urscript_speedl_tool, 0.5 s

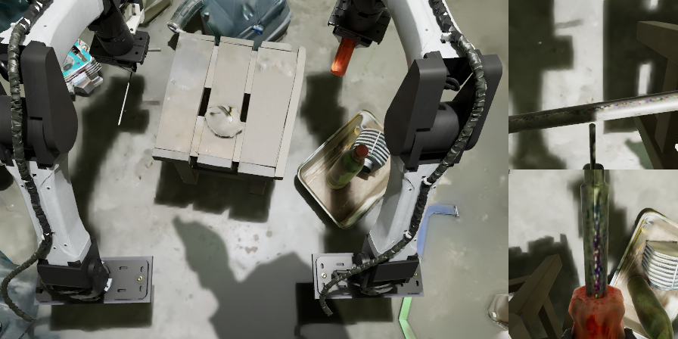R 217 668 469, 4 99 14, 92 1 -38, 30. L -226 734 437, 3 100 2, 99 -2 -16, 2. Camera 1036, 4 96 28, 100 -4 0

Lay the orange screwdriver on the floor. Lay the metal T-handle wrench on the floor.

speedl(in_tool([-0.005, 0.016, 0.142, 0.02, -0.15, 0.01]), a=5) # right
rq_move(190) # right
speedl(in_tool([-0.007, 0.000, 0.139, -0.01, -0.11, -0.01]), a=5) # left
rq_move(255) # left
